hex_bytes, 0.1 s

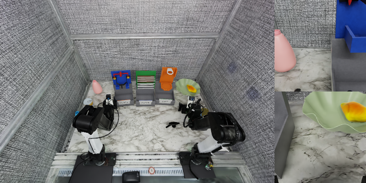R 386 772 534, 9 37 92, 100 0 -10, 93. L -226 720 562, -13 6 99, 99 6 13, 50. Camera 856, -1 75 66, 100 2 0

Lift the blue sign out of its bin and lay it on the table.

80080080080080080000081686D84A7E98217F278B
